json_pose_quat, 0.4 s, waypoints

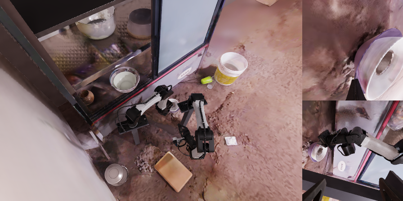R -90 -111 293, 98 17 -12, 7 27 96, 90. L 180 -138 65, 26 -42 -87, 44 -75 49, 1. Camera -445 258 1488, 48 -18 -86, -35 -94 0
{"right": {"position": [-0.090, -0.111, 0.293], "rotation": [0.487, 0.405, 0.630, 0.450], "gripper": 0.090}, "left": {"position": [0.180, -0.138, 0.065], "rotation": [0.246, 0.932, 0.256, 0.070], "gripper": 0.001}}

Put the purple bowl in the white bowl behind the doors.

{"right": {"position": [-0.090, -0.110, 0.294], "rotation": [0.485, 0.407, 0.631, 0.447]}, "left": {"position": [0.186, -0.159, 0.068], "rotation": [0.261, 0.930, 0.247, 0.074], "gripper": 0.000}}
